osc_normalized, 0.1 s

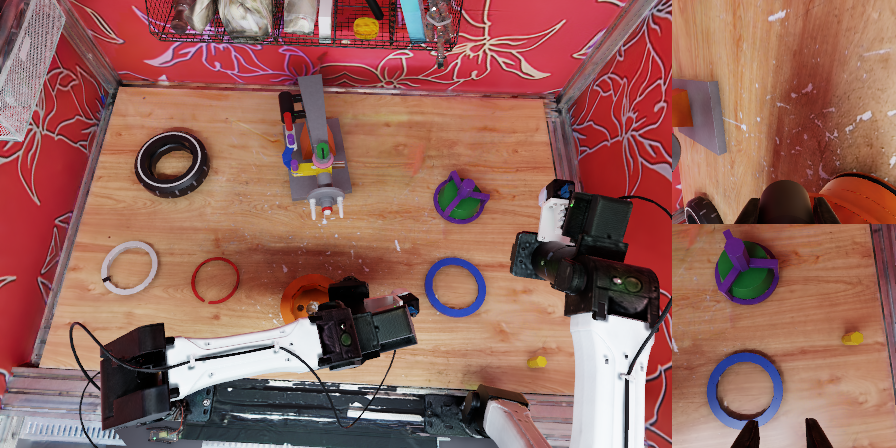R 266 -342 223, 48 -5 -87, -10 -99 -1, 27. L 212 -53 114, 67 -2 -75, -74 -14 -66, 28. Camera 24 -38 890, 38 2 -93, 5 -100 -1

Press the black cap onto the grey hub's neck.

[0.000, 0.000, 0.000, 0.000, 0.000, 0.000, 0.44, 0.019, 0.029, 0.016, 0.049, -0.096, -0.032, 1.00]
